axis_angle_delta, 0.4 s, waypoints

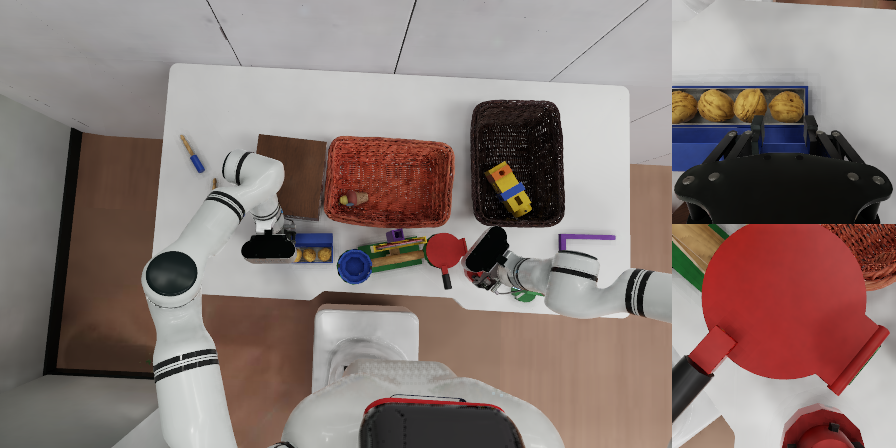R 256 -222 82, 0 0 -100, 81 -58 0, 48. L 286 255 63, -35 -2 -94, -5 100 0, 33. Camera 275 115 955, 8 1 -100, 5 -100 -1

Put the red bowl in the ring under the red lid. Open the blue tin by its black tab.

right position: 0.0 0.0 0.0; gripper: 0.3
left position: 1.0 -0.2 0.0; rotation: -0.86 -0.05 -0.51 0.2; gripper: 3.4
